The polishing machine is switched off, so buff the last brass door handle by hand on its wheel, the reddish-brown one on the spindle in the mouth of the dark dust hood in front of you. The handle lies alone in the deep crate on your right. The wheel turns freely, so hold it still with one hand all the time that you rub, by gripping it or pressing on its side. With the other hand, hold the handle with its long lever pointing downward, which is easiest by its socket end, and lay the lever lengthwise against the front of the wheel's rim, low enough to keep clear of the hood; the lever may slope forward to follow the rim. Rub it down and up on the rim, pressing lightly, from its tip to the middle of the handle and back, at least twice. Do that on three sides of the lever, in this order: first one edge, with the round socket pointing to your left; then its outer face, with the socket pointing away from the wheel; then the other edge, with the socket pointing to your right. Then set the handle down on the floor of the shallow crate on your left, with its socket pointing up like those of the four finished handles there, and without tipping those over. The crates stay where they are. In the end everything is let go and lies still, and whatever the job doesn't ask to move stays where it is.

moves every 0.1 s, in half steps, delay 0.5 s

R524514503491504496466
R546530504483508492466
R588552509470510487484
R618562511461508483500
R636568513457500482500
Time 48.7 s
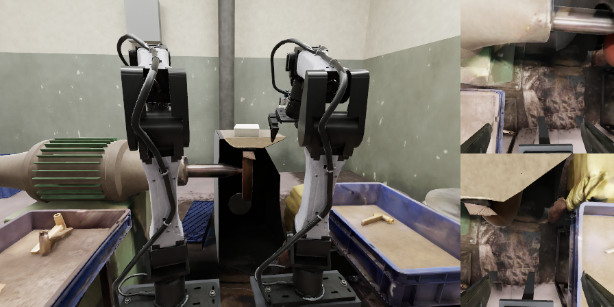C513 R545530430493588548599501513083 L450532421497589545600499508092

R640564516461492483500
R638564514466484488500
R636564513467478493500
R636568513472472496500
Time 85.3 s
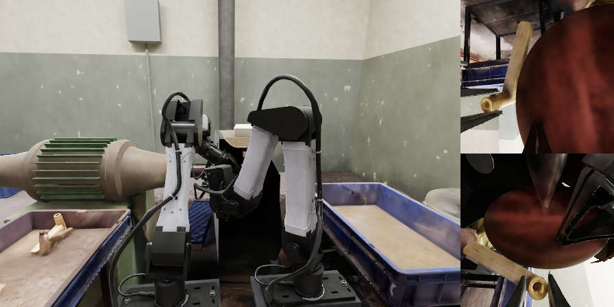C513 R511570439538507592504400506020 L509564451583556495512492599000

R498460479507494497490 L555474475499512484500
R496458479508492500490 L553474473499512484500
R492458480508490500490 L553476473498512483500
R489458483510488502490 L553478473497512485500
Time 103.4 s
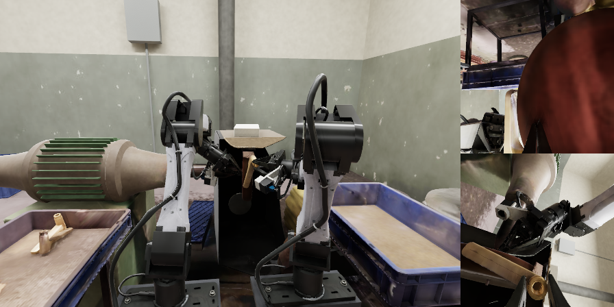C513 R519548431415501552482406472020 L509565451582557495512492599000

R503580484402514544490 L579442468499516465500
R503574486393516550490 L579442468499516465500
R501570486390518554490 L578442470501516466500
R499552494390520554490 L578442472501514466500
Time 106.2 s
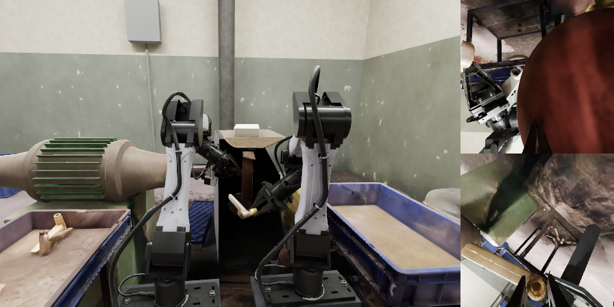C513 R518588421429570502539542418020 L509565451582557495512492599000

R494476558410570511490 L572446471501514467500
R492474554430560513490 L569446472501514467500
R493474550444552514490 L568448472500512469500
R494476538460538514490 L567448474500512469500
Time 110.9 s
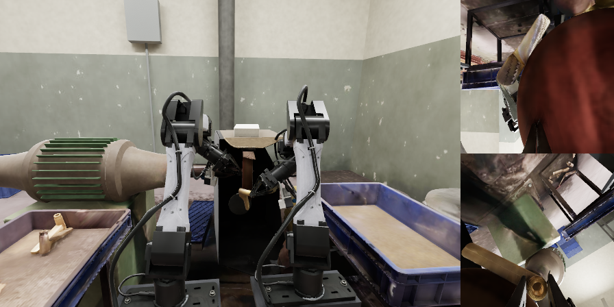C513 R518580438421559485475446419020 L509565451582557495512492599000

R475428494512506521490 L561464472497512475500
R475416484514504521490 L561464472497512475500
R474410478514504521490 L563464473497512475500
R473410476514504521490 L563462473499512475500
R473414474514504519490 L561462472499512475500
R475428482514504519490 L561462472497512475500
R478438489514504519490 L563462473497512475500
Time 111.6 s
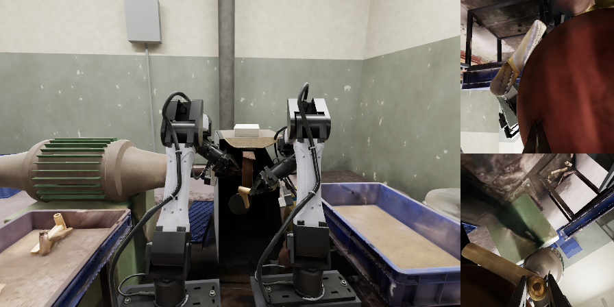C513 R518574434421559485475446420020 L509565451582557495512492599000

R483470502509502516490 L565450473500512471500
R489494514503502513490 L567440476503512466500
R491508523503502513490 L567440474503512466500
R491518531503502513490 L567440474503512468500
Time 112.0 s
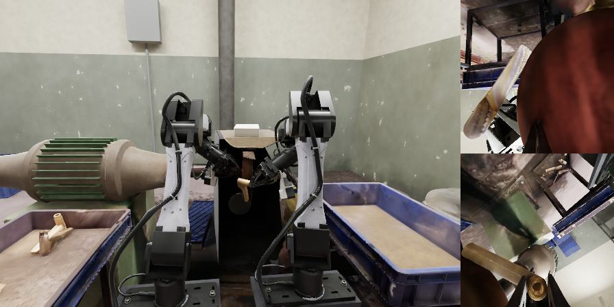C513 R517565428420559486475447419020 L509565451582557495512492599000

R497534553508502512490 L567438474503512466500
R501544572512502513490 L567438474503512466500
R504548577514502513490 L569436474503512466500
R504544577514502513490 L569436474503512466500
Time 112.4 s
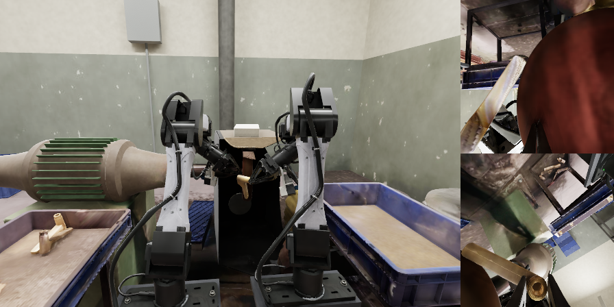C513 R517565428420559486475447419020 L509565451582557495512492599000

R504530566514504511490 L569436474503512466500
R503518560514506511490 L569436474503512466500
R494488538515506517490 L565450473500512471500
R487466524514508521490 L561466472497512477500
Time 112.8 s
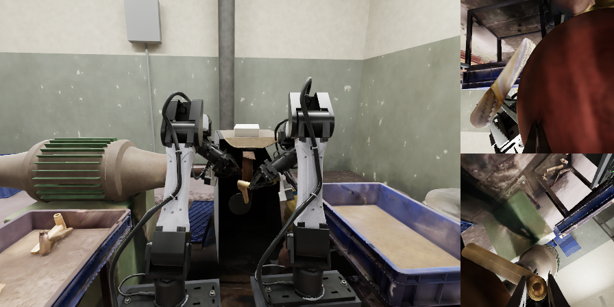C513 R517574433420559485475446420020 L509565451582557495512492599000

R485452513514508521490 L561466472497512477500
R483440504514506521490 L561466472497512475500
R480420488514506521490 L561464472499512475500
R477404475514506519490 L561464472497512475500
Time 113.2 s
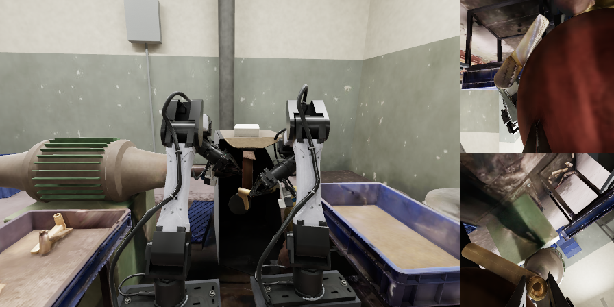C513 R518580437421559485476446419020 L509565451582557495512492599000

R474398468514506519490 L561462472497512475500
R474404470514504519490 L563462473499512475500
R474420480512504519490 L563462475499512475500
R476434489512504519490 L561462472497512475500
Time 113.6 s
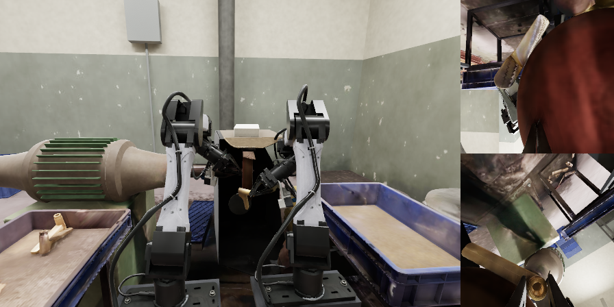C513 R518578436421559484476446419020 L509565451582557495512492599000

R483466502509502516490 L565450473500512471500
R489492512505502513490 L567440476503512466500
R491508523505502513490 L567440476503512466500
R492518529505502513490 L567440474503512468500
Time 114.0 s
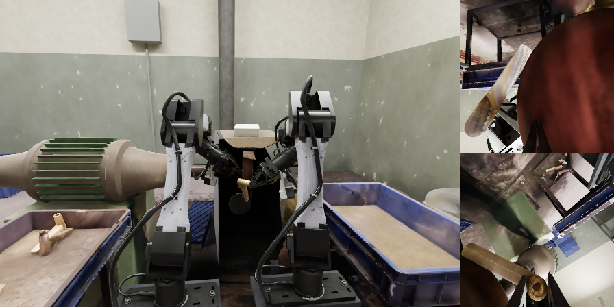C513 R517566428421559485475446419020 L509565451582557495512492599000

R495534552508502512490 L567438474503512466500
R501544572514502513490 L567438476503512466500
R502550576514502513490 L567438474503512466500
R504544577514504513490 L569436474503512466500
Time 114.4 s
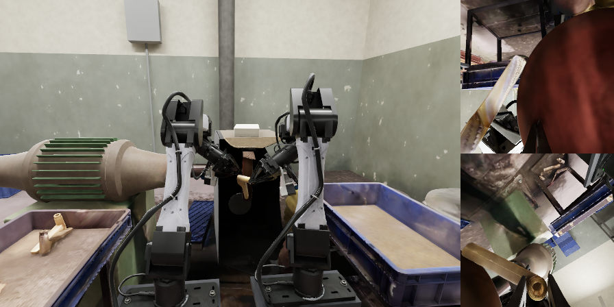C513 R517564428420559486475446419020 L509565451582557495512492599000

R504530566514504513490 L569436474503512466500
R501518560514504513490 L567436476503512466500
R500500549515506514490 L569436474503512466500
R499492543515506514490 L569436474503512466500
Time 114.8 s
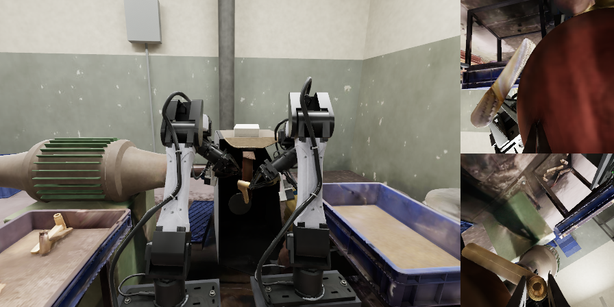C513 R518575434421559485475446420020 L509565451582557495512492599000

R498486538514506513490 L569436474503512466500
R498484536514506513490 L569436474503512466500
R498484536514506513490 L569436474503512466500
R498484536514506513490 L567436476503512466500
